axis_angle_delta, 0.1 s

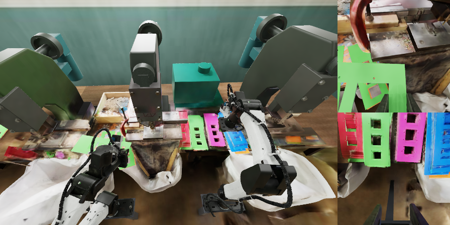R 297 -309 281, 24 0 -97, 0 -100 0, 35. L 217 210 242, 77 -23 -59, -22 -97 9, 22. Camera -88 8 873, 66 -4 -75, -5 -100 0

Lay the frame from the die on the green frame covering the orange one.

right position: 0.0 0.0 0.0; gripper: 3.6
left position: -1.3 1.4 -0.9; rotation: 0.04 0.09 -1.00 14.7; gripper: 0.0
